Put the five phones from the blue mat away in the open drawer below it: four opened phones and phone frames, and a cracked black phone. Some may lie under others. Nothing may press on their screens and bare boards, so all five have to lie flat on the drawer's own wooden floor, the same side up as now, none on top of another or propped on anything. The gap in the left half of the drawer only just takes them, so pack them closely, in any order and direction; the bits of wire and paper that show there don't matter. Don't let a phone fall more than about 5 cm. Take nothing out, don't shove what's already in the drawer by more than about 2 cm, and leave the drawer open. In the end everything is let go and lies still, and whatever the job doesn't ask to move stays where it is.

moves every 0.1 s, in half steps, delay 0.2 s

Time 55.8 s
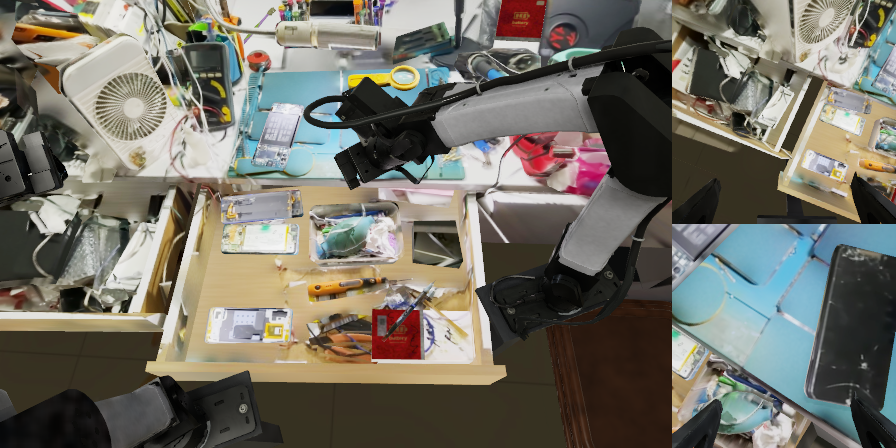C562 R498667370479587545587495549091 L402605325482588544595505531092

R503502593504520504500
R498494582503516506500
R494490564505510507500
R492488549505508507500
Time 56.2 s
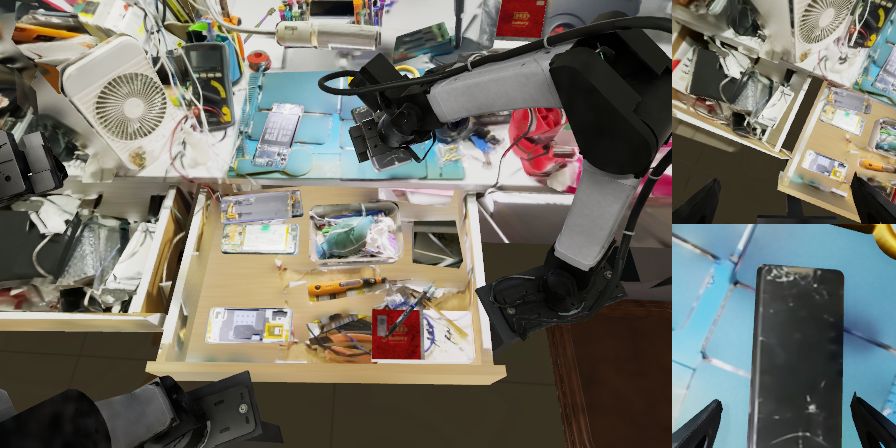C562 R504672384488588546593494535091 L402605325482588544595505531092

R490486533503504506500
R489482527503502506500
R491480523505502507500
R491480521503502506500
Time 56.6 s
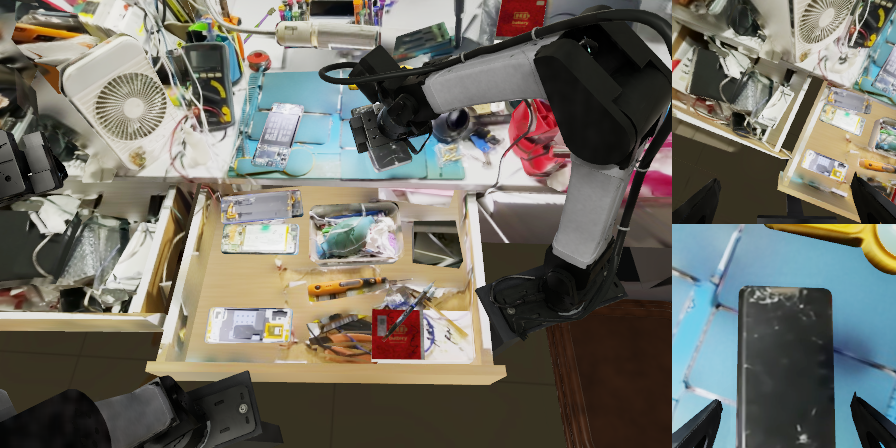C562 R505673389490588546595494532091 L402605325482588544595505531092

R492482519504502504500
R491482521504502504500
R492482519504502504500
R492484519504502504500
R494484517504502504500
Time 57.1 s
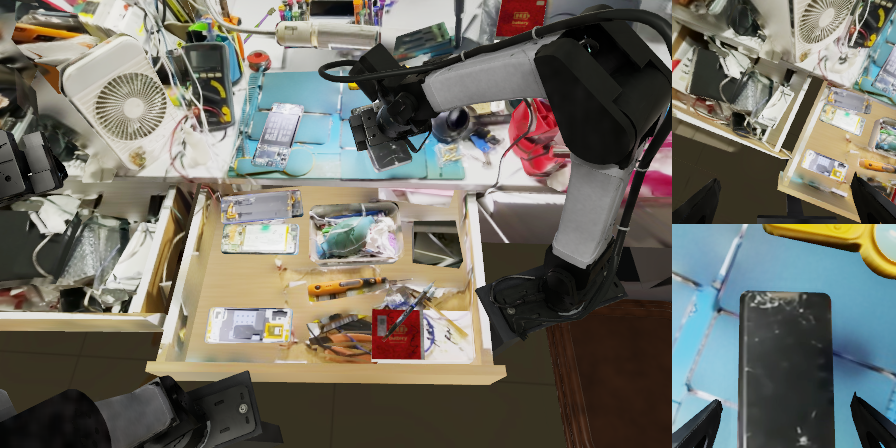C562 R505673390490588547595494532091 L402605325482588544595505531092

R494484517504502504500
R494484517504502504500
R494484517
R494484517
R494486517
R497492512
R498498504
hold
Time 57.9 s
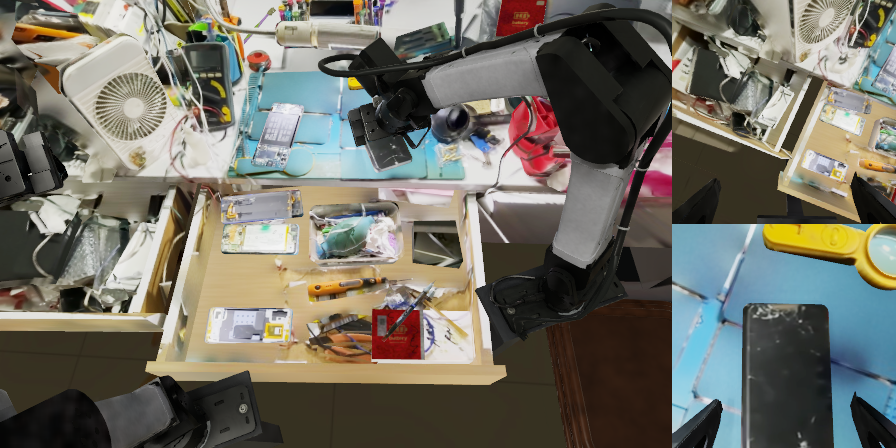C562 R504671392489587548595495531091 L402605325482588544595505531092

hold
R502504498
R505508495498498500500
R507510493
R509514489
R512520487
R514524484
R516528482495498495500
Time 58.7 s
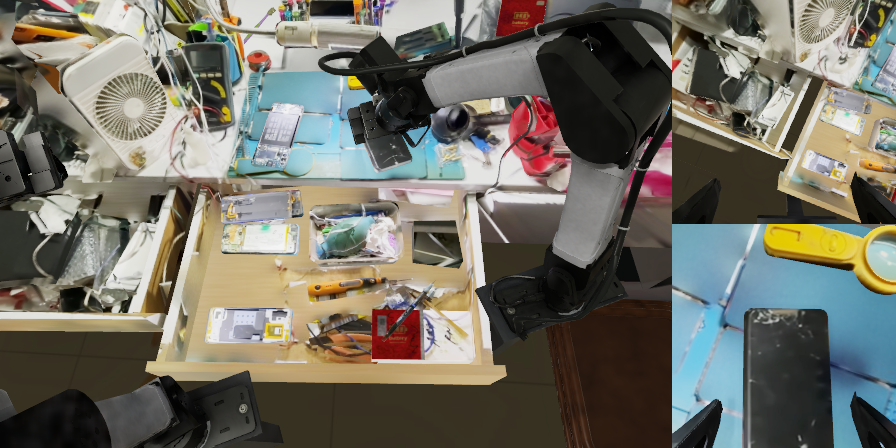C562 R504671392488586549595496531091 L402605325482588544595505531092

R514530484494496497500
R512530483496496498500
R514536482495496495500
R514538482495498495500
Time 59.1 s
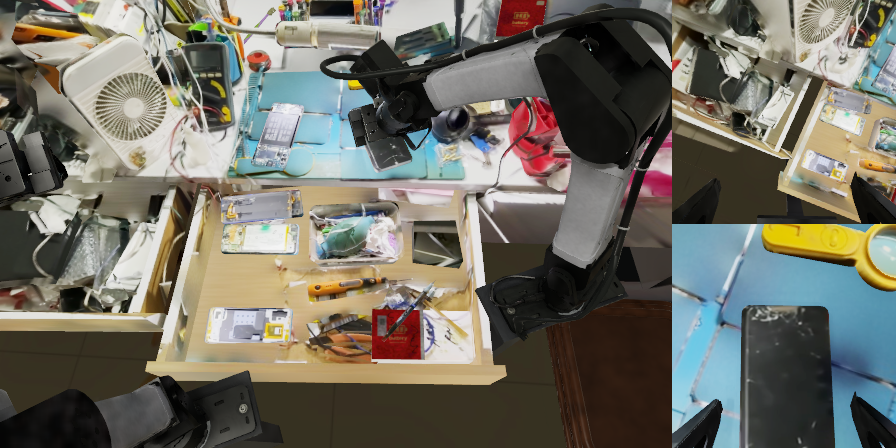C562 R504672392488586549595496531091 L402605325482588544595505531092

R512538483495498495500
R512538483495498495500
R512538483495496495500
R512538483495496495500
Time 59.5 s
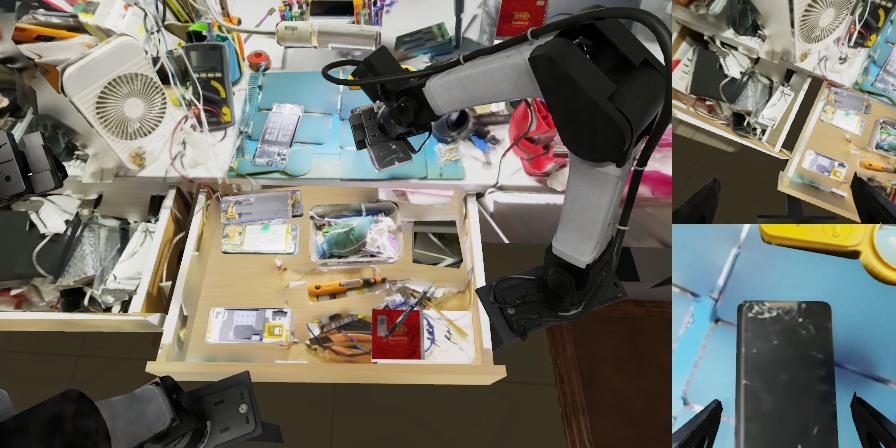C562 R504674392487586549595497531091 L402605325482588544595505531092

R514538482495496495500
R514538484495498495500
R514538482493498495500
R514536482493496493500
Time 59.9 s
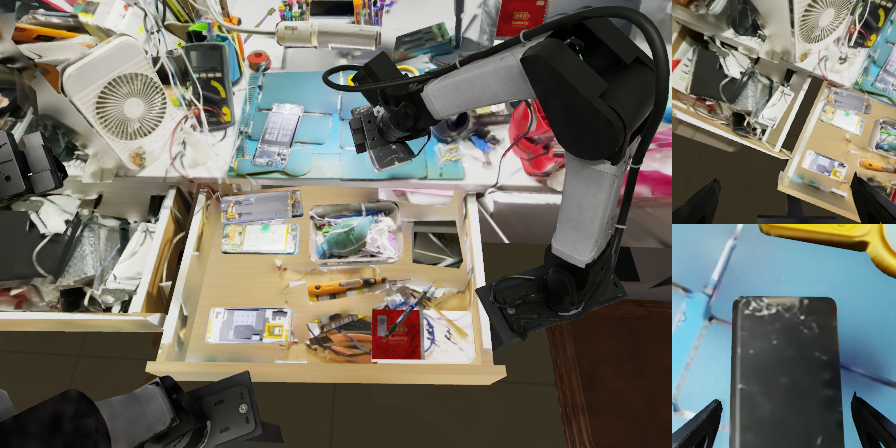C562 R504677392487586549595497530091 L402605325482588544595505531092

R500500500500500500500
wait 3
R500500500500500500494
R500500500500500500494
R500502500500500500488
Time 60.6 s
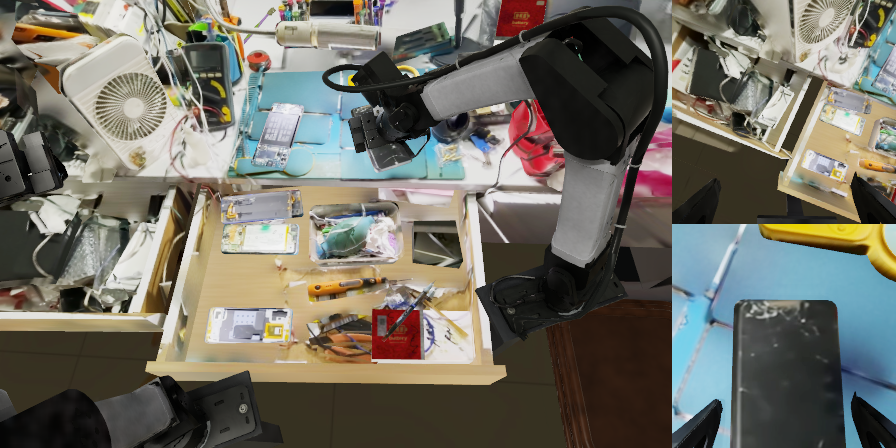C562 R504677392487586550595497530090 L402605325482588544595505531092

R500502500500500500488
R500502500500500500488
R500502500500500500488
R500500500500500500494
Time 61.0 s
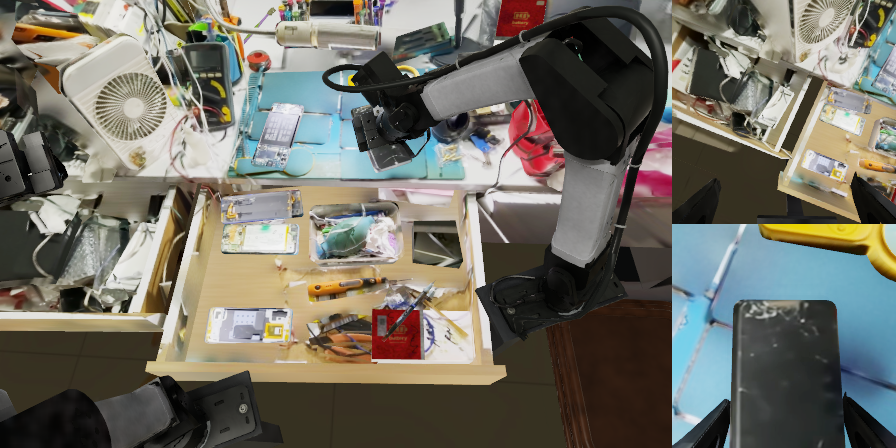C562 R504677392487586550595497530078 L402605325482588544595505531092

R500502500500500500494
R501492492500500500494
R500484486500500500504
R498460466
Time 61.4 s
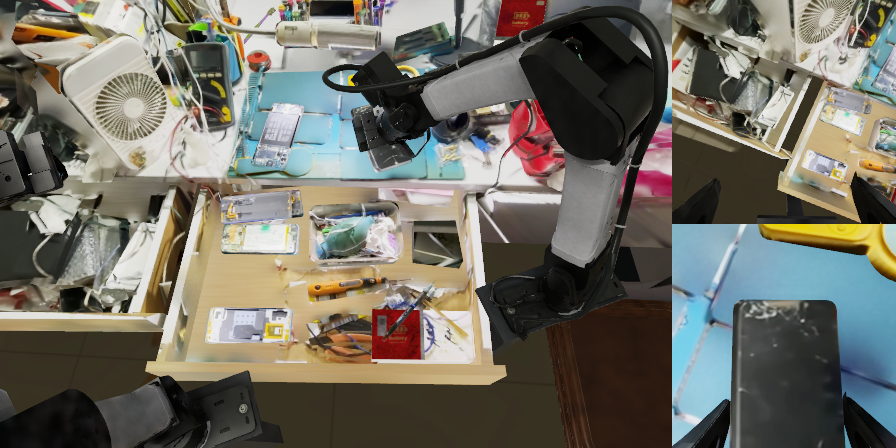C562 R504676392487586550595497530077 L402605325482588544595505531092

R498436447500498500500
R469422418504482502500
R439414400509466507500
R417432383507450507500
R412456373506440503500
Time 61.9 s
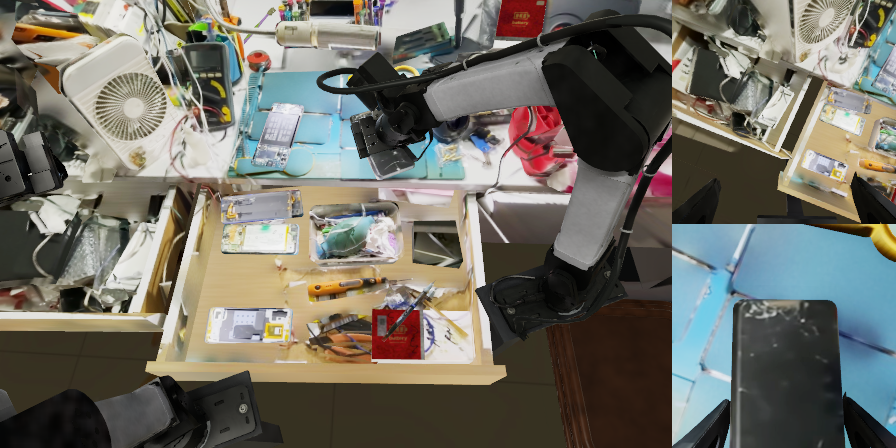C562 R502670383486587547594496535077 L402605325482588544595505531092

R407480370502432500500
R401490369500426498500
R392494376502424500500
R377498385502422502500
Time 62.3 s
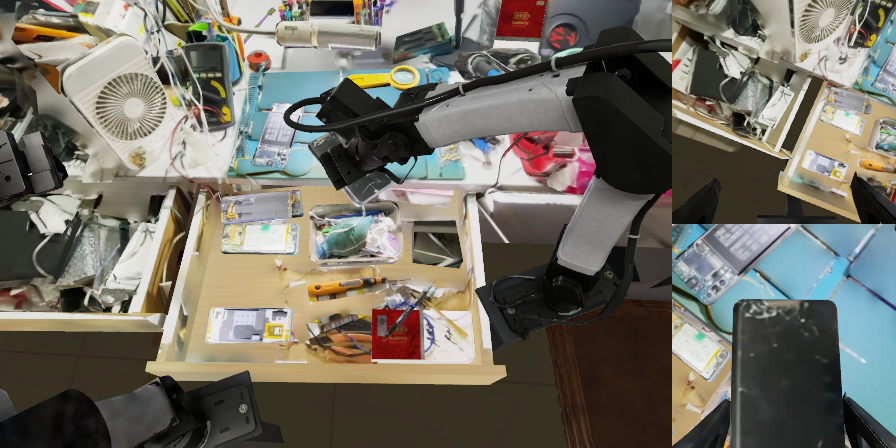C562 R486665362471586542579497562077 L402605325482588544595505531092

R364508393502422504500
R361514399502422504500
R360524403502424504500
R360530403502424504500
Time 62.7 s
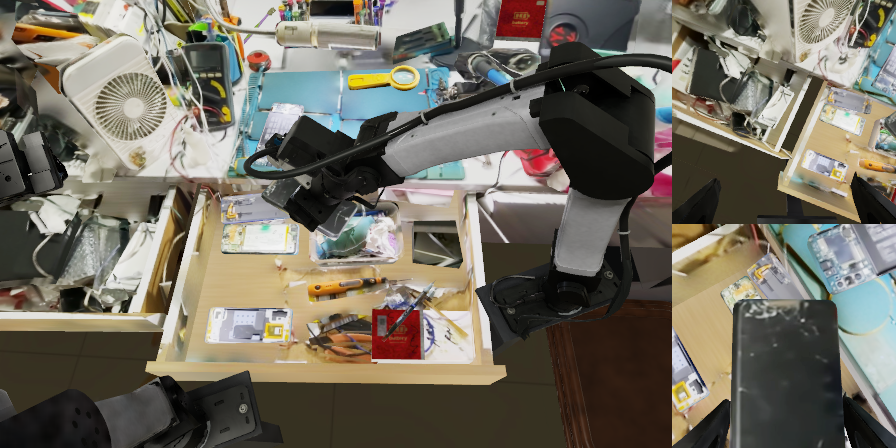C562 R469668344458587528550497586077 L402605325482588544595505531092

R374548411502430504500
R387562418499436506500
R423578439500452504500
R451584456500466504500
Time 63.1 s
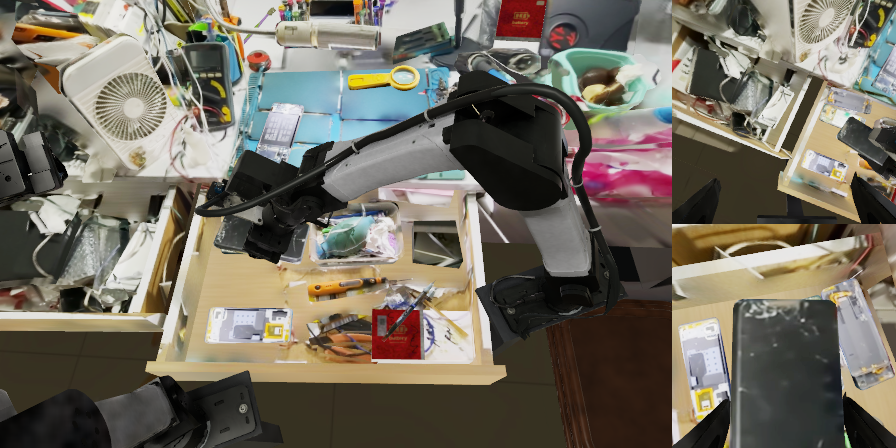C562 R449677331452587512519497598077 L402605325482588544595505531092

R475578469500478504500
R482568478500484504500
R490552479500488504500
R496548479498490502500
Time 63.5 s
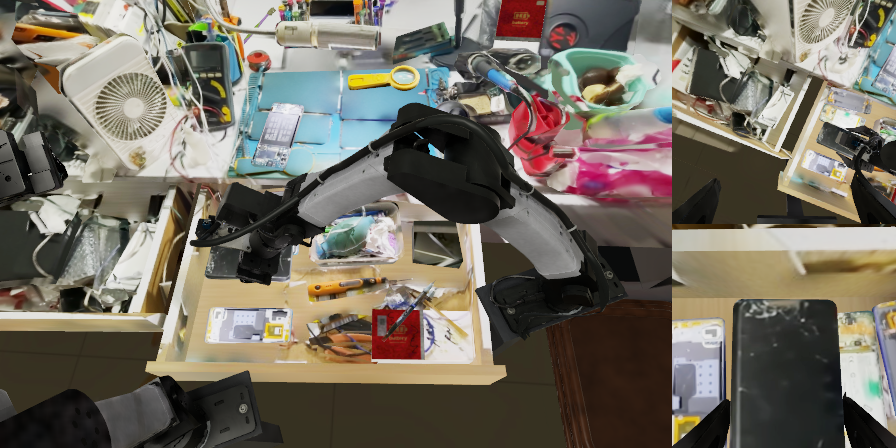C562 R442693327450587506506497600077 L402605325482588544595505531092

R501536478498490502500
R507528479498490500500
R509518479498492498500
R511514477496492498500
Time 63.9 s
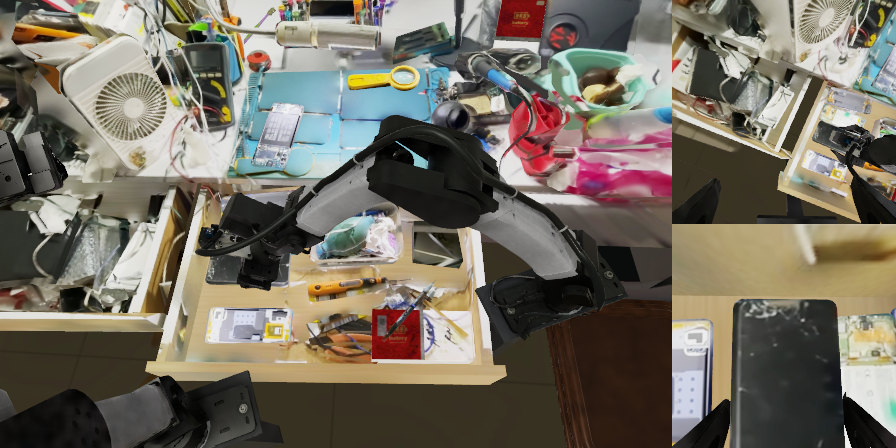C562 R441700327448585506504496600077 L402605325482588544595505531092

R511512479496492498500
R511512479496492498500
R511512479498492498500
R511512479498492498500
R511512479498492498500
R511512479498492498500
R511512479498492498500
R511512479498492498500
R508510481498494498500
R504506486
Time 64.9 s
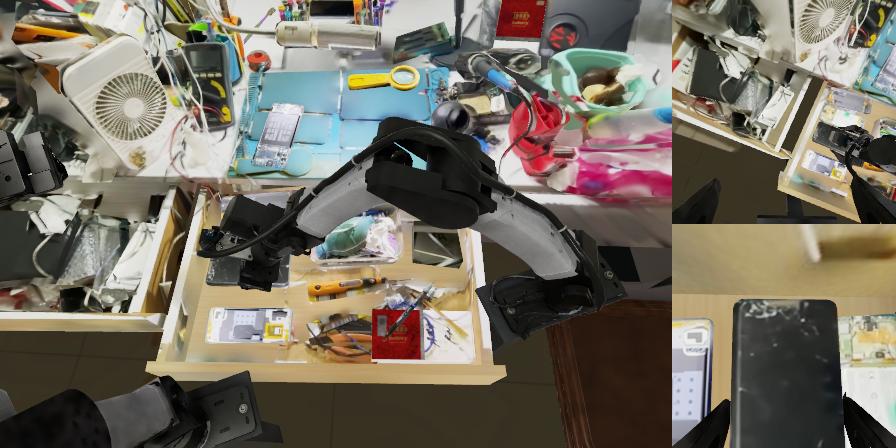C562 R441701326448585505503496600077 L402605325482588544595505531092

R501502494
hold
hold
hold
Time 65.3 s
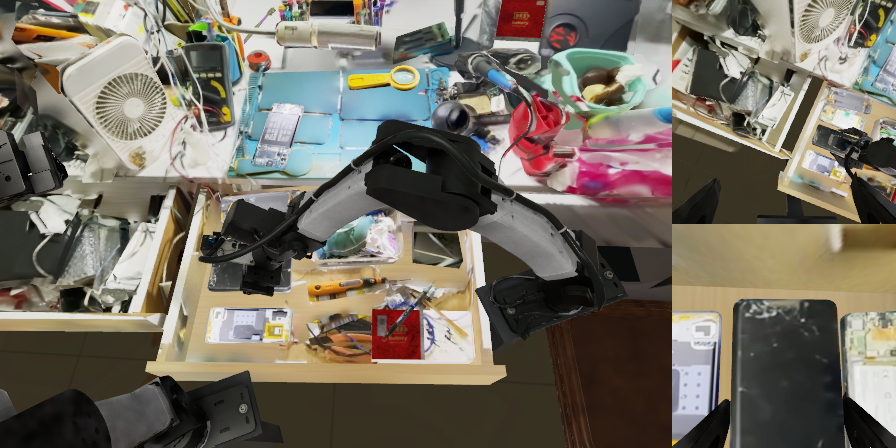C562 R442701324449586503501497600077 L402605325482588544595505531092

R505506495
R505510491
R505510491
R503512492
R503514494
R502514496
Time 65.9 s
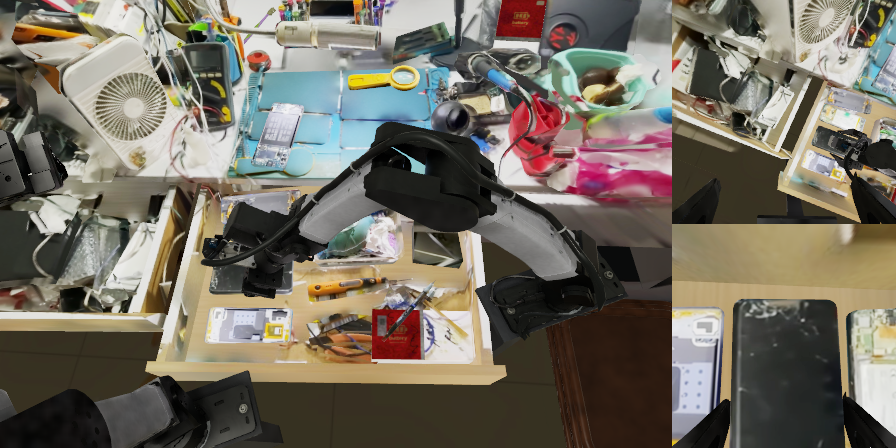C562 R442702323448586503500497600077 L402605325482588544595505531092

R502516498
R502516498498504498500
R500514498
R500514498
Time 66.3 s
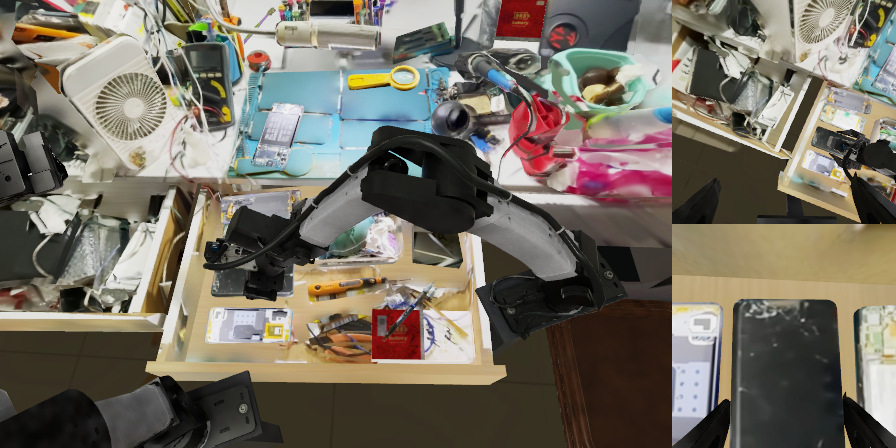C562 R443705323449586503500497600077 L402605325482588544595505531092

R496512500
R496510502
R498512502
R498514502
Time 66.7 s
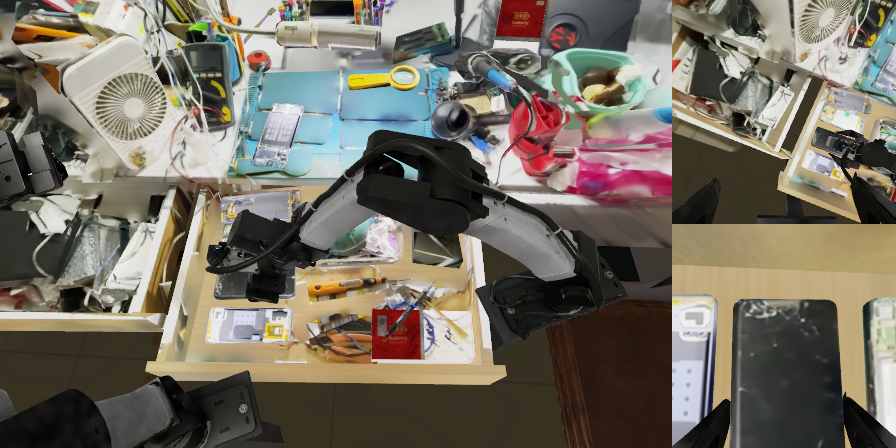C562 R443707322449586503500497600077 L402605325482588544595505531092

R498518502
R500500500500500500500
hold
hold
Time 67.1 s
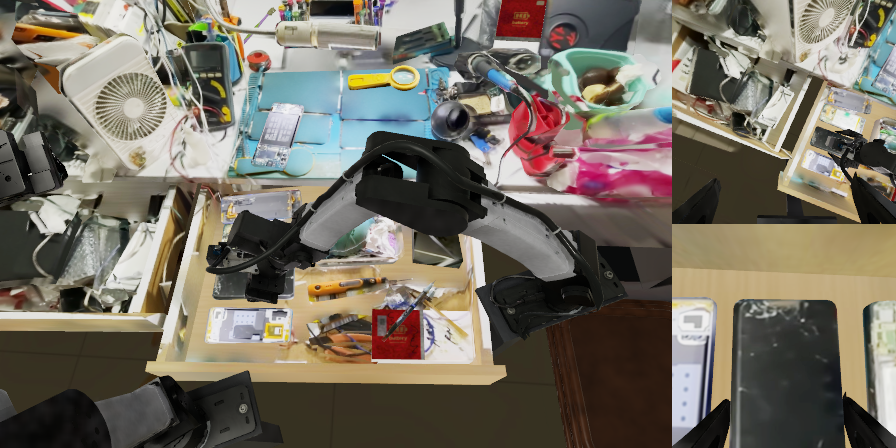C562 R442708323448585503500497600077 L402605325482588544595505531092

hold
R502500504
R501498508
R500498520
R500498532
R498498536
R497498546
R497498544
R496500538
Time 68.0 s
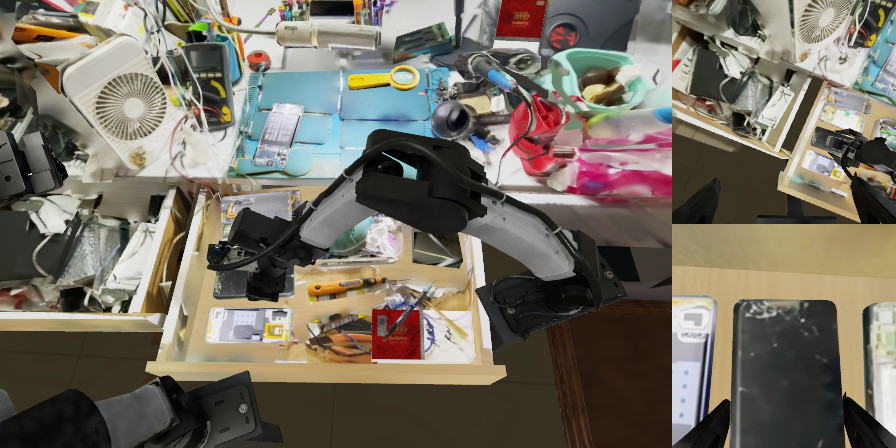C562 R443708324448586501498498600077 L402605325482588544595505531092

R493500525
R493498521
R493498521
R493498521
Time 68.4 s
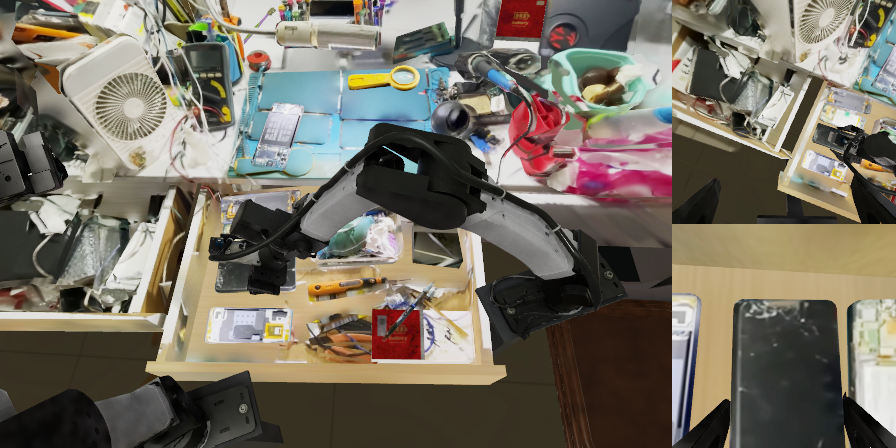C562 R443708326448586501498498600077 L402605325482588544595505531092

R493498521
R493498521
R494500519
R496500516
R499500510
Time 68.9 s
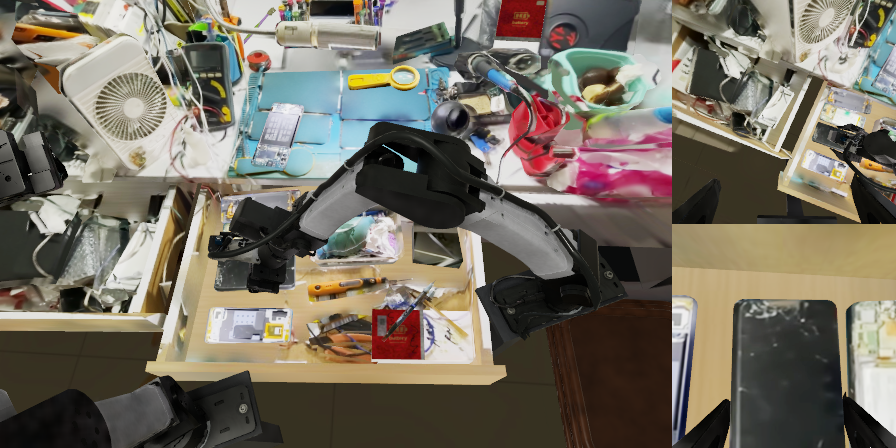C562 R442708327448586501498498600077 L402605325482588544595505531092

R499500506
R499500506
R499500506
R499500506
R499500506
R499500506
R500500504
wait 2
R498500496
R499500488
R498500468
R498500447
R500500434
R500500415
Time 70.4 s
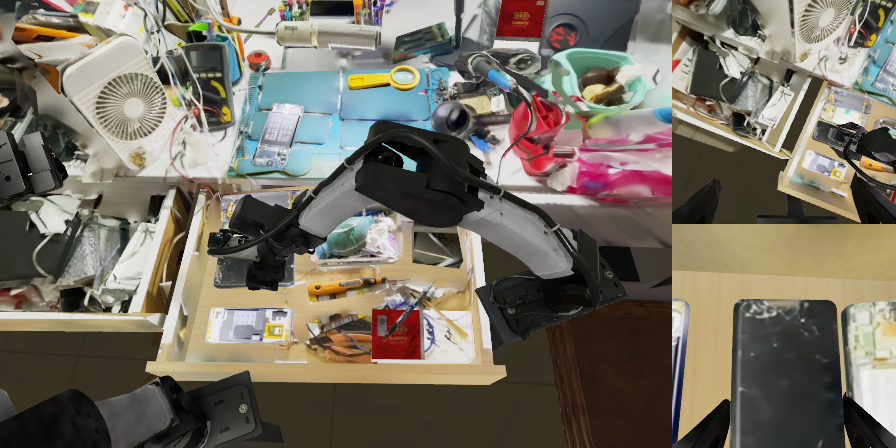C562 R442708328448586502500497600077 L402605325482588544595505531092

R505502410
R506500412
R509500423
R513500425
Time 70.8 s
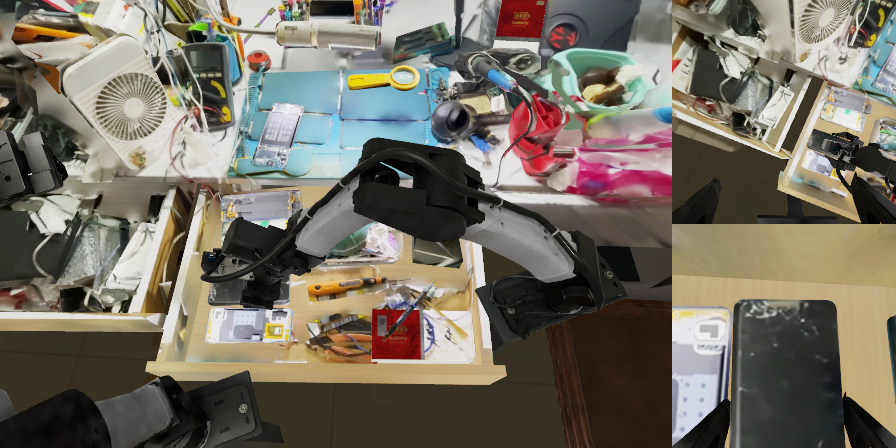C562 R440708318448585502499497600077 L402605325482588544595505531092

R513500437
R516500450
R516500464
R516500470
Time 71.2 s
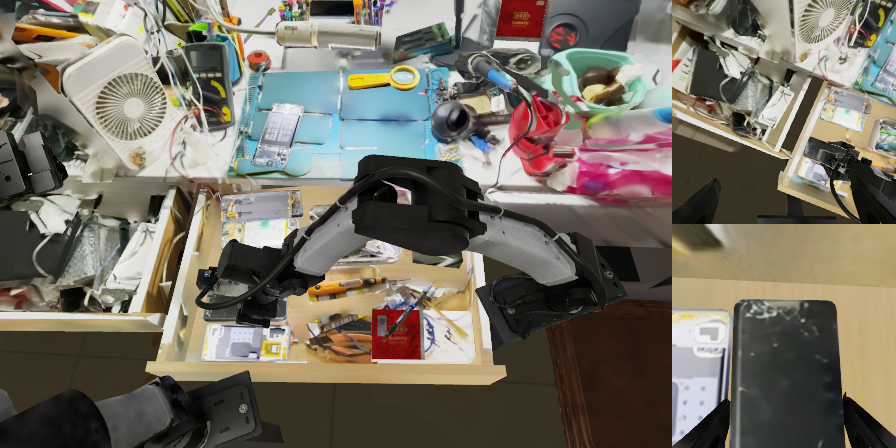C562 R439708311447585503500497600077 L402605325482588544595505531092

R517500472
R517500472
R515500472
R517500472
R517500472
R517500472
R517500472
R517500472
R515500474
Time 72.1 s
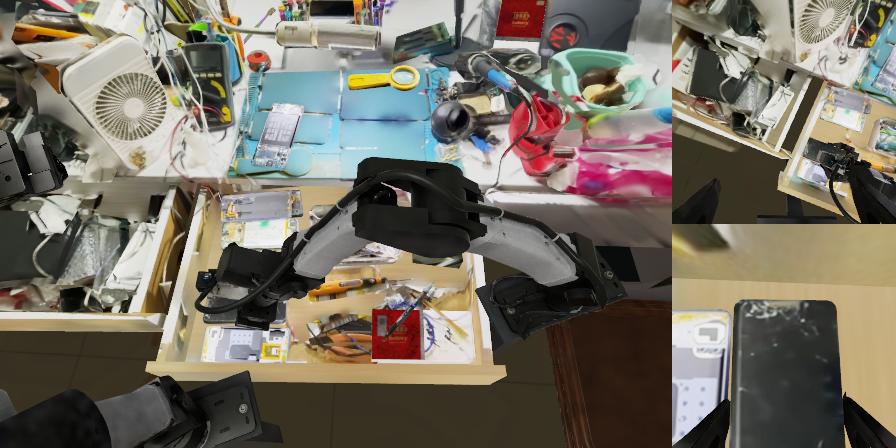C562 R439708310447585504501497600077 L402605325482588544595505531092

R513500479
R508500487
R507500493
R507498493
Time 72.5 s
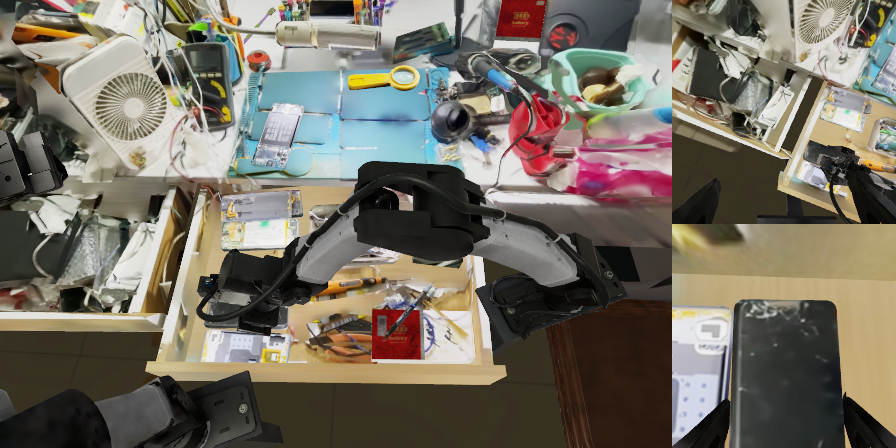C562 R440708308447585504502496600077 L402605325482588544595505531092

R507500493500498498514
R507500493500498498508
R507500495
R507500493
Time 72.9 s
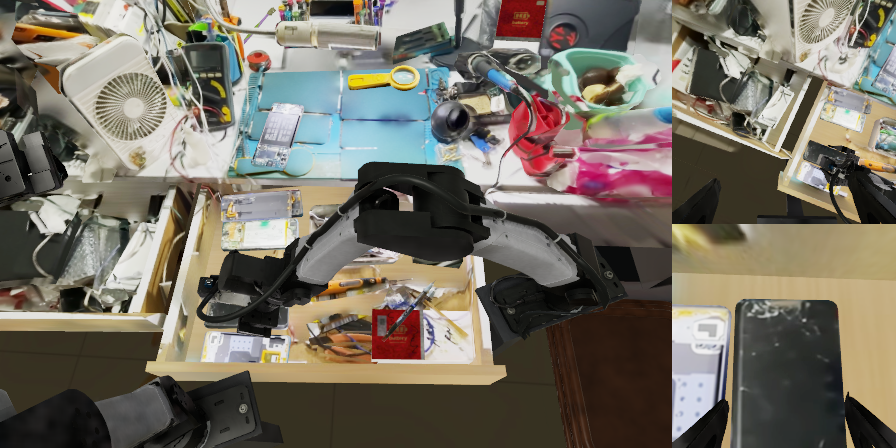C562 R440708308448585504502496600084 L402605325482588544595505531092

R507500495
R507500495
R505500495
R502492498
R498484502
R496466502
